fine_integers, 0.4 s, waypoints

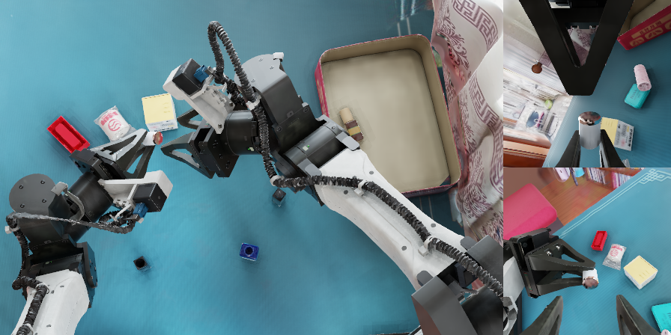R 317 104 183, 17 85 -51, 84 -40 -38, 51. L 320 156 148, 73 -65 -20, -53 -36 -77, 18. Camera 60 19 1058, 23 -1 -97, -6 -100 0
31654,10383,18337,-19757,-9730,-7658,5097,32030,15619,14771,-16231,17043,-19105,1818

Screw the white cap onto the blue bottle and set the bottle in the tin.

31807,10743,18598,-19527,-9927,-7969,5104,32579,15748,16030,-15531,17036,-19340,456
